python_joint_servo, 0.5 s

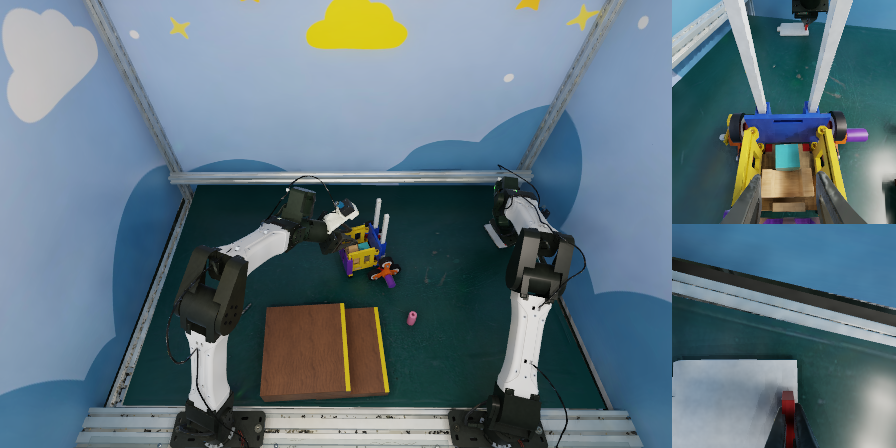R joints -12 144 121 -53 26 59, 507 -497 23, 11 -48 -87, -97 -25 1, 8. L joints -22 116 83 -11 42 33, 439 7 140, 25 -82 -51, -96 -29 0, 37. Camera -126 36 892, 63 1 -78, 0 -100 -1
right.servo_j([-0.203, 2.513, 2.114, -0.930, 0.455, 1.031])
right.gripper.move(0.008)
left.servo_j([-0.391, 2.021, 1.457, -0.194, 0.737, 0.571])
left.gripper.move(0.037)

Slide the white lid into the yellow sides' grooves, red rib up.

right.servo_j([-0.203, 2.478, 2.152, -0.984, 0.454, 1.031])
right.gripper.move(0.000)
